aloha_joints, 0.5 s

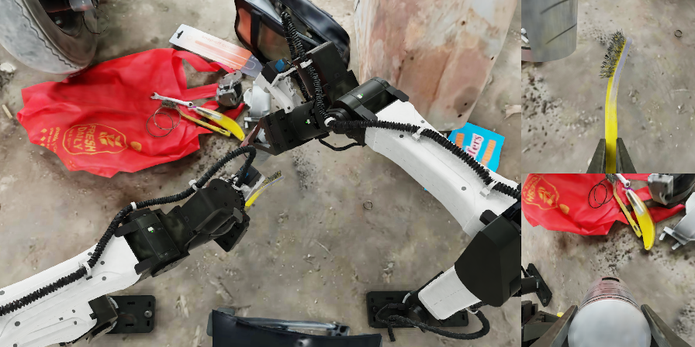R joints 34 103 84 -44 -30 11, 311 -3 155, 5 63 -77, 51 -68 -52, 57. L joints -56 72 40 -19 -1 -14, 186 39 104, 37 -51 -78, -69 -71 13, 9. Camera 32 38 834, 29 -5 -96, -2 -100 4
[-0.982, 1.251, 0.699, -0.339, -0.025, -0.242, 0.10, 0.589, 1.793, 1.461, -0.770, -0.519, 0.196, 0.61]

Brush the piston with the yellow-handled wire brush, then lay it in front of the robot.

[-0.981, 1.234, 0.721, -0.329, -0.007, -0.232, 0.00, 0.587, 1.796, 1.434, -0.772, -0.521, 0.197, 0.18]
